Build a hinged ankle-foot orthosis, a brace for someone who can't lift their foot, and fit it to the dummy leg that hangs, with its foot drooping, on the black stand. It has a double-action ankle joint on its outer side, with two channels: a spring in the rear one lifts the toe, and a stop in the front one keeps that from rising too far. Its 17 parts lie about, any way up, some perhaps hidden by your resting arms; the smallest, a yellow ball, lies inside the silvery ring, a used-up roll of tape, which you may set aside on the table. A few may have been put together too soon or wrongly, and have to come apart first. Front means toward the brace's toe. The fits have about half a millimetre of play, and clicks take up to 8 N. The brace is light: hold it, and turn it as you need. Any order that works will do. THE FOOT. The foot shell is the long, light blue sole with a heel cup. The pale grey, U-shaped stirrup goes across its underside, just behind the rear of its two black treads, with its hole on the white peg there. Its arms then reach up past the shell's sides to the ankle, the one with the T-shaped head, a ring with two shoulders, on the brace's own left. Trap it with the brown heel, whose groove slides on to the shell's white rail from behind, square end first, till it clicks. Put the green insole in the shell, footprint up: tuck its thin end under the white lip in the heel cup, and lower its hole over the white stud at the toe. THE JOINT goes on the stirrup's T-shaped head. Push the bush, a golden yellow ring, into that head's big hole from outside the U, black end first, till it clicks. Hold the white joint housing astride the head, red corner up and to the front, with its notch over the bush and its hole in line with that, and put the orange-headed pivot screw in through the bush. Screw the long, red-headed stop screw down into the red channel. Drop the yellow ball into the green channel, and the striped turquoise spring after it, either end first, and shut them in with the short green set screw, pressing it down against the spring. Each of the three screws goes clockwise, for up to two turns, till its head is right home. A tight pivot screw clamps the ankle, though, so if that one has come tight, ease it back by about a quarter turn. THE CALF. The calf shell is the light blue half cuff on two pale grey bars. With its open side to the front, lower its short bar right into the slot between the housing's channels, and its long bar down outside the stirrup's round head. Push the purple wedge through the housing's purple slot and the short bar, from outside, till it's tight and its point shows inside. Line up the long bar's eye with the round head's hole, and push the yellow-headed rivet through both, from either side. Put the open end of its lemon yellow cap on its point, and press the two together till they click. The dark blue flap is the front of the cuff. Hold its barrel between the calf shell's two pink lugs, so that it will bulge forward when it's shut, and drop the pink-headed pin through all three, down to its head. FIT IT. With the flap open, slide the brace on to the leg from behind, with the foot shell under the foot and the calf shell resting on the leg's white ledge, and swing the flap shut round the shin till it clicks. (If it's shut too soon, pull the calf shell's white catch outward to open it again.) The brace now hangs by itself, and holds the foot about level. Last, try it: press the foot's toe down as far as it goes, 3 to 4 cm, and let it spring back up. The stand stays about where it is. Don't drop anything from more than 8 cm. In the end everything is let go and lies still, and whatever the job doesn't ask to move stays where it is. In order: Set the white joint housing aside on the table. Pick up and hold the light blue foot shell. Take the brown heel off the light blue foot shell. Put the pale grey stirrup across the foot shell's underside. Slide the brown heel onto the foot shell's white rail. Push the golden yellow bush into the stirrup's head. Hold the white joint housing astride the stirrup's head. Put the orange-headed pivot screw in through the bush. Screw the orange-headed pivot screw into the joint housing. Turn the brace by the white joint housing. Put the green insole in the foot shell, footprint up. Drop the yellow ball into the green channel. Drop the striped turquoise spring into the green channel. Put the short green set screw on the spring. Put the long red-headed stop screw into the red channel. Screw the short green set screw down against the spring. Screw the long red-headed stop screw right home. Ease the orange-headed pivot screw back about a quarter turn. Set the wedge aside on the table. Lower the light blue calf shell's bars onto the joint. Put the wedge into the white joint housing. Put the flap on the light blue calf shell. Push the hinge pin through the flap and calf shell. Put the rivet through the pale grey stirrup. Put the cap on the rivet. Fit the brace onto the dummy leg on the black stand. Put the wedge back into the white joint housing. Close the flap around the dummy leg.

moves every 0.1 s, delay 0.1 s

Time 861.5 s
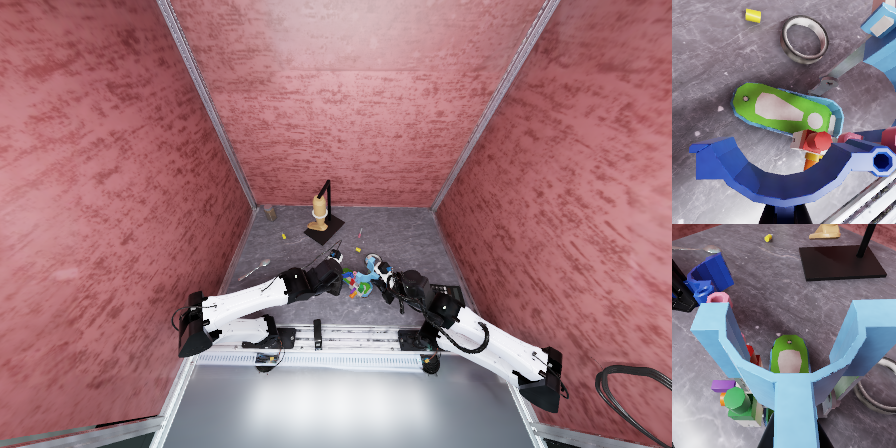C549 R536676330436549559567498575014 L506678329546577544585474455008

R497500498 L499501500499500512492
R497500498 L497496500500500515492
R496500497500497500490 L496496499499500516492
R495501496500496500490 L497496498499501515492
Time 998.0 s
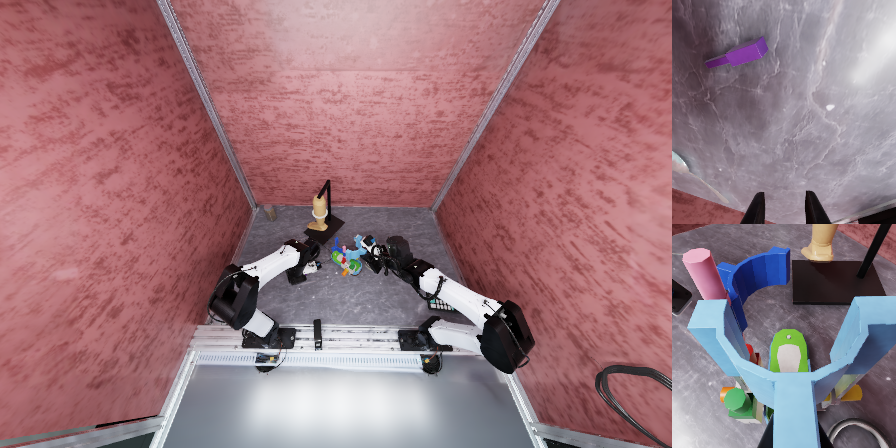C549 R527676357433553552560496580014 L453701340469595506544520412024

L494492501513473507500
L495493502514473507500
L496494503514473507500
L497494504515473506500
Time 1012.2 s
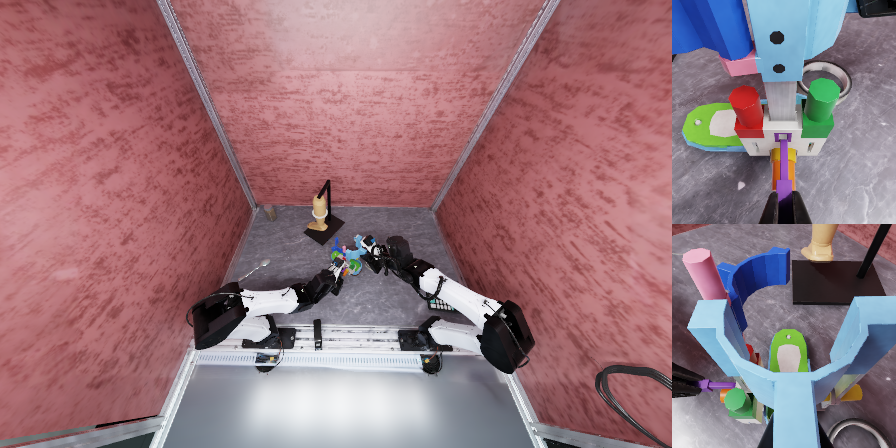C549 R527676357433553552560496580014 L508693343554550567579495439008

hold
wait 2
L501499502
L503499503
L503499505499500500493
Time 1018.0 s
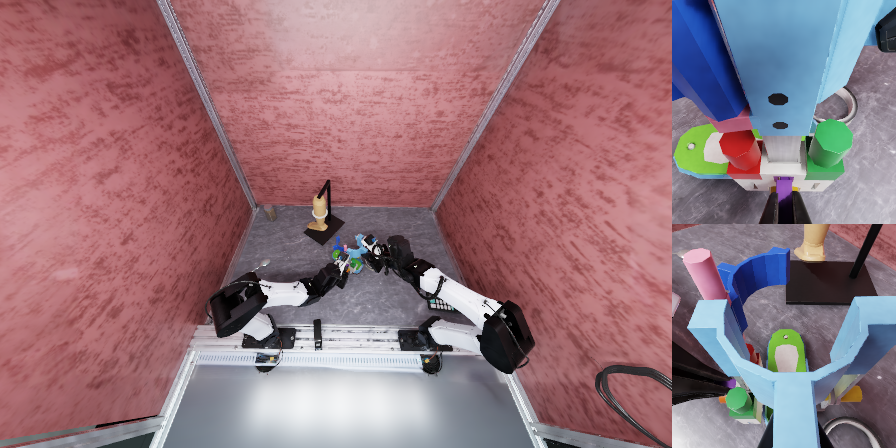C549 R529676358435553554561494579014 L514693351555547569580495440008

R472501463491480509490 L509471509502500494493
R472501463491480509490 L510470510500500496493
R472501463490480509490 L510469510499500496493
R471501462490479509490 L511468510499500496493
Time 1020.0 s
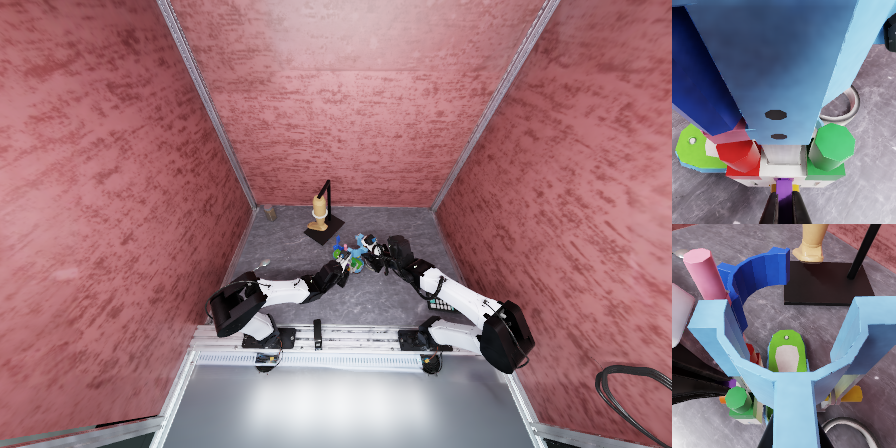C549 R529676359435553555561493579014 L514693351554551567580495440008

R471501462490480510490 L508470508505499491493
R471501462490480510490 L508470508506499491493
R471501461489480510490 L508470508506499491493
R471501462489480510490 L508470508506499491493
R471501462490480510490 L509470508506499491493
R471501462490480510490 L509470507506499491493
R477501469491483508490 L508475506505500492493
R482501476493487507490 L507479505504500494493
R482501476493487507490 L507480505504500494493
R486501481494489505490 L506483504503500495493
R489501485496492504490 L505487503503500496493
R491501488496493504490 L504489503502500497493
R491501488496493504490 L504489503502500497493
R493501490497494503490 L504491502502500497493
R494501493498496502490 L504493502502500498493
R496501495499497502490 L503495501
R498501498499498501490 L503497501501500499493
R500501500500499501490 L503499500
L502499500
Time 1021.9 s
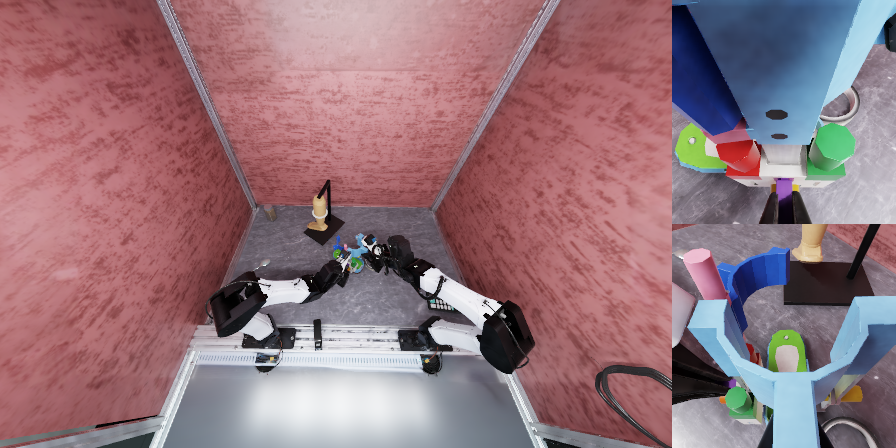C549 R529676359435553555562493579014 L515693352554551567579495439008

L502499499
L501499499
R498501499 L501499499
R498501499 L501499499
R498501499 L501499499
R498501499
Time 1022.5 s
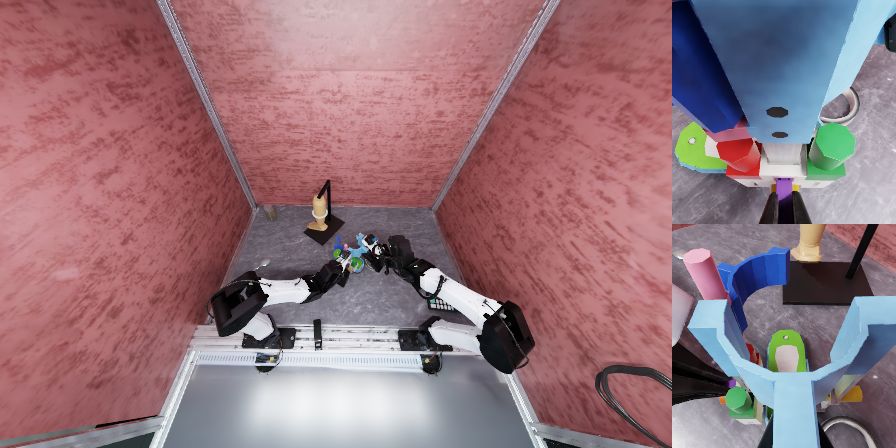C549 R530676359435553555562494578014 L515693352554551567579495439008

R498501499
R498501499
R498501499
R498500499
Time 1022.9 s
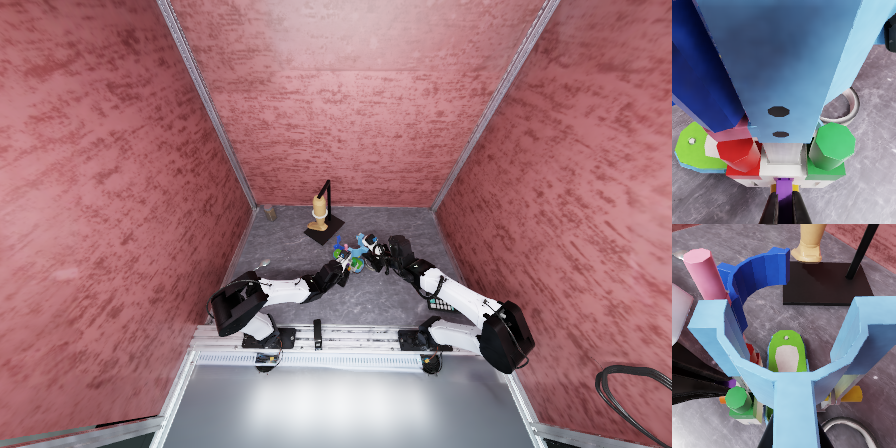C549 R530676359435552555561494579014 L515693352554551567580495440008

R498500499
R498500499
R498500499
hold
R499500498
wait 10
L500499499500500500514
L500499499500500500513
L500499500500500500511
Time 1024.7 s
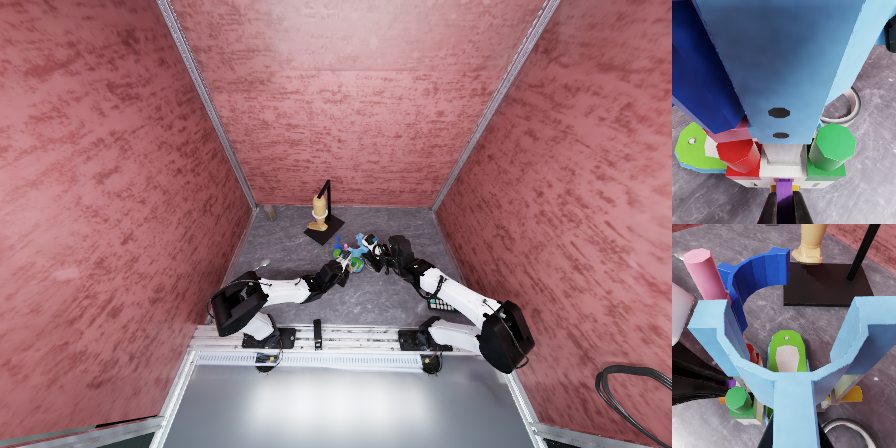C549 R529676358433552554560495580014 L515693352554550567580495440020

R502500502 L500501499
R502500502
R502500502
R502500502
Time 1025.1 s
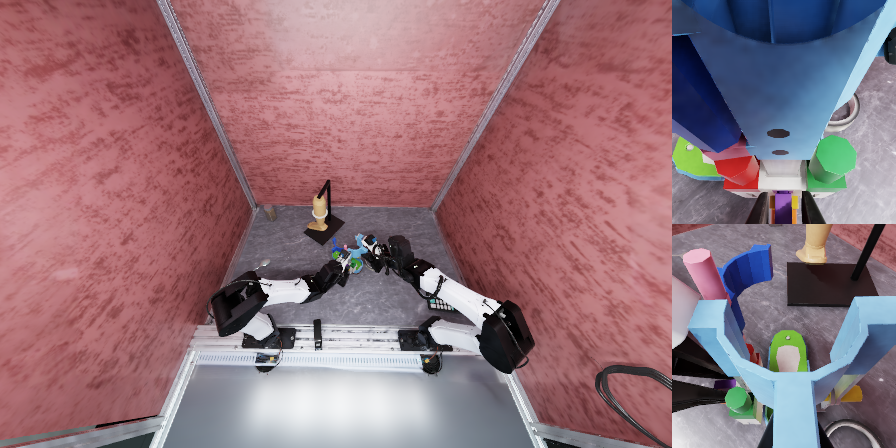C549 R529676358433552554560495580014 L515693352554550567580495440020

R502500502
R502500502 L497499496
R502500502 L496497493
R501500502 L494496492
R502500502 L493499494
R503500503500503499490 L490505494498499503500
R503500503500503499490 L488508493497499504500
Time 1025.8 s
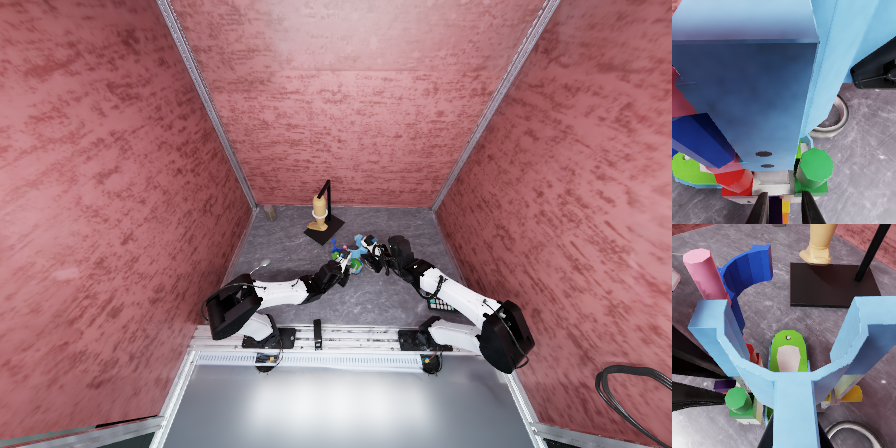C549 R528676358433552553559495581014 L516689351557547568579494438020

R503500503500503499490 L487507491497499504500
R503500503500503499490 L488506491497499504500
R503500503500503499490 L490508493497499504500
R503500503500503499490 L491511495497498504500
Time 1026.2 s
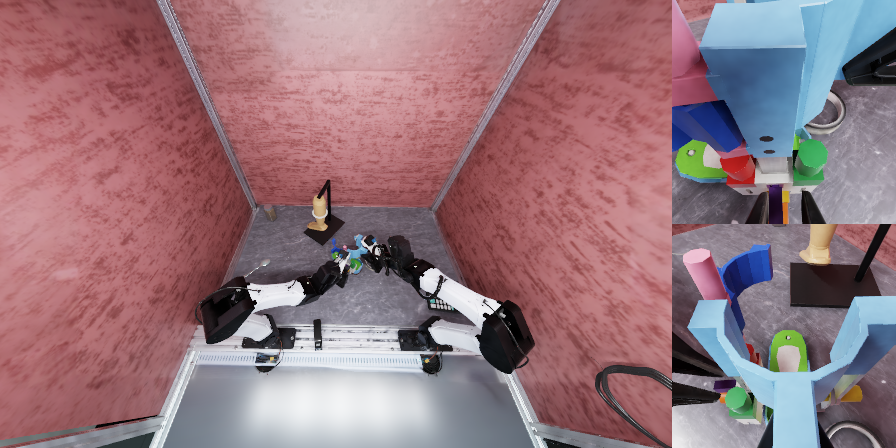C549 R528676358433552553559495580014 L514687349557547567578494438020

R503500503 L491513497497498504500
R503500503 L492512497497498504500
R503500503 L492511498498498504500
R503500503 L492510498498498504500
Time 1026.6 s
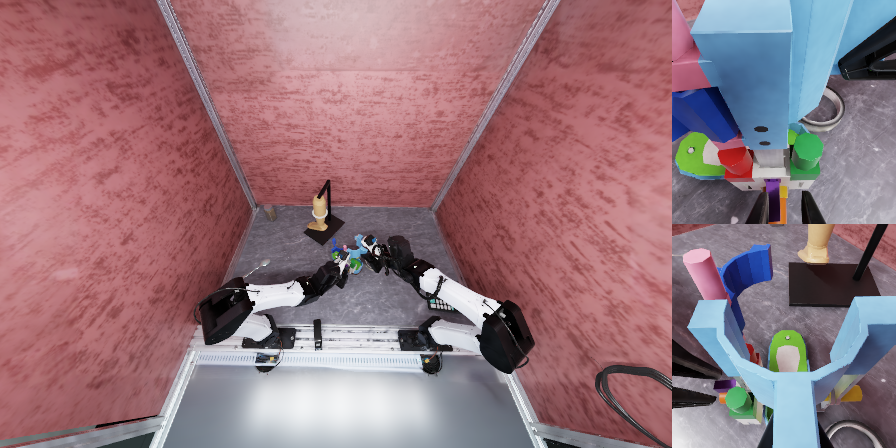C549 R528676358433552553560495580014 L514688348557548567578494438020

R502500502 L493509499498498503500
R502500502 L495506500499498502500
R502500502 L497502500
R502500501
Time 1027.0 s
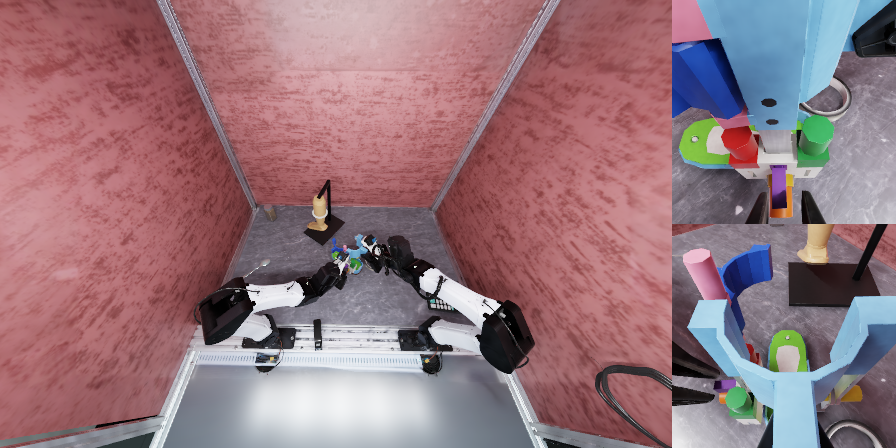C549 R528676358433552553560495580014 L512690348554551567579496439020

R502500501
R502500502
R502500501
L496495494
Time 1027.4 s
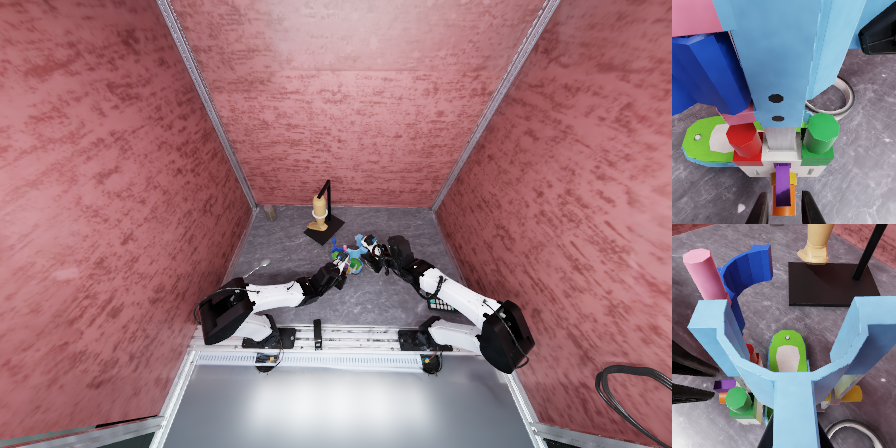C549 R528676358433552553560495580014 L512690348554551567580496439020

L491490488
L487486483
L485486482
R500491502502500500490 L483491482
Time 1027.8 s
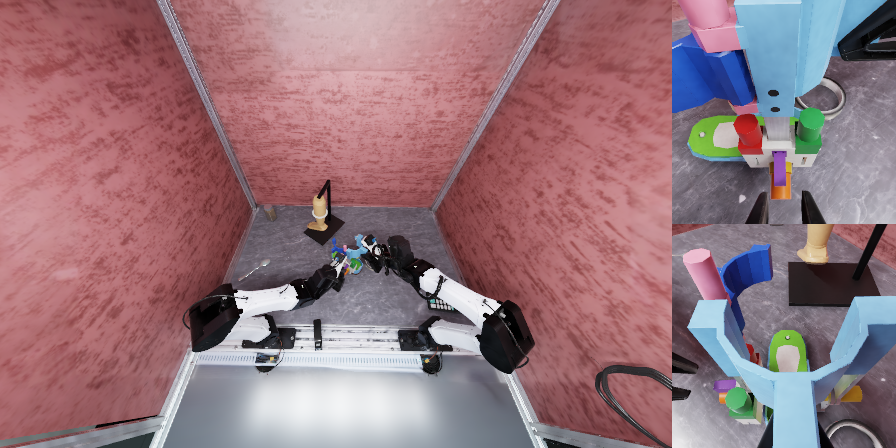C549 R528676358433552553560495580014 L509684344556548568579494439020

R499483502503500501490 L482496481497499503500
R498475503504500501490 L486502487497499504500
R497467503505499503490 L491506494497499504500
R495460505507498506490 L495510499498499504500
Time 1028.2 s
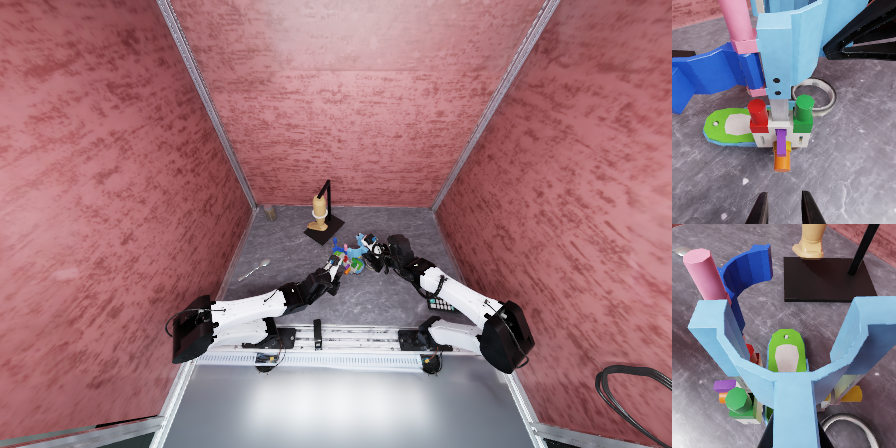C549 R530676359438556555562494578014 L505681339556548567579494439020

R492453507509497508490 L497509500498499504500
R489451514511497510490 L499507500499499503500
R489450522513497511490 L500505500
R489453529514497511490 L501504500
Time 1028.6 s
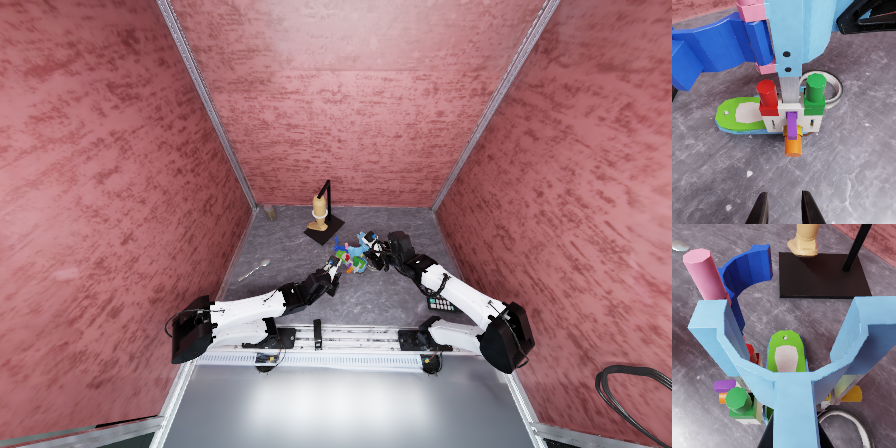C549 R531672360439557555563492577014 L505682339554550567579495439020

R488458533513496511490 L500502501
R486462525512495511490
R483460523513494513490
R481455521515493514490
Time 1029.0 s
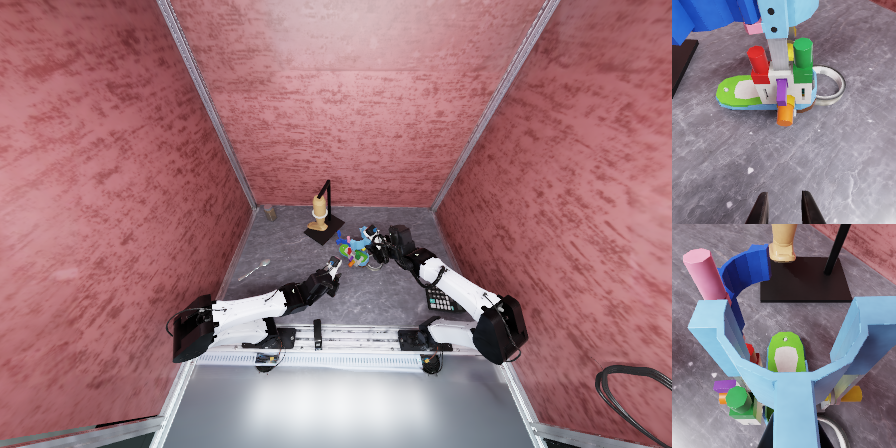C549 R534673366443558557565490575014 L504683339553551567580496440020

R480452524516492514490
R480451521516493514490 L501498501
R481451520516493514490 L501498501
R481452518516493514490 L501498501
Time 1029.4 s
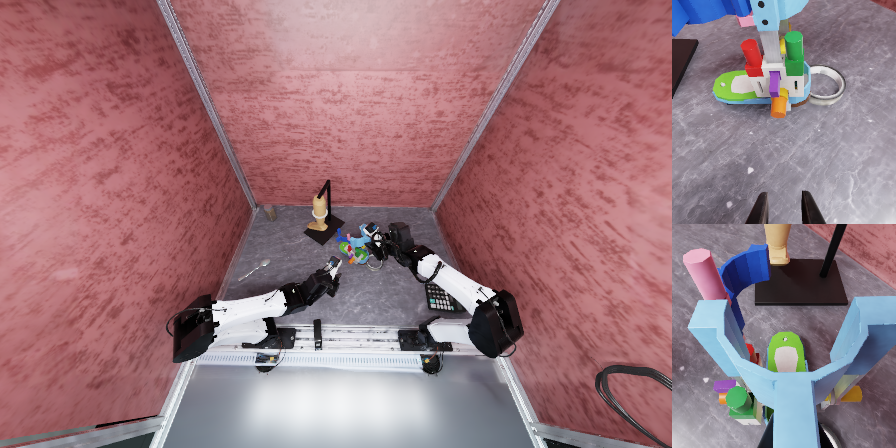C549 R533672370442557558565489575014 L504684339553551567580496440020

R481453519516493514490 L501498501
R481453520516493514490 L501498500
R481452520516493514490 L501498500
R481451519516493514490 L501498500
